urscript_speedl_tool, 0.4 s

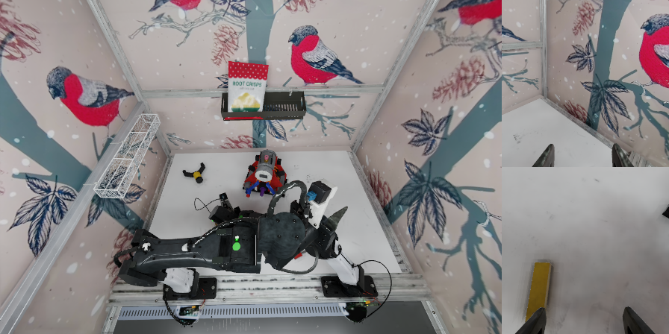R -125 825 408, -28 72 64, 92 1 40, 60. L 180 400 220, 80 5 60, 60 -15 -79, 43. Camera 897, -2 77 64, 100 2 0

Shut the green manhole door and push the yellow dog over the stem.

speedl(in_tool([-0.044, -0.094, -0.076, 0.00, 0.00, 0.00]), a=5) # right
rq_move(88) # right
speedl(in_tool([0.001, 0.001, 0.000, -0.01, -0.01, 0.00]), a=5) # left
rq_move(135) # left
